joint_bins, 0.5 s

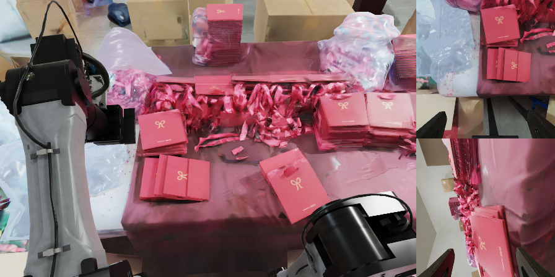R joints -80 95 22 19 -69 40, 199 -359 66, 95 -4 -30, -29 6 -95, 71. L joints 13 77 98 -84 6 10, 274 187 321, 47 0 -88, 3 -100 1, 92. Camera -114 1 749, 65 -3 -76, -5 -100 0

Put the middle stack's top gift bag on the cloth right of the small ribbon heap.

131 140 119 149 129 129 199 128 128 128 128 128 128 255
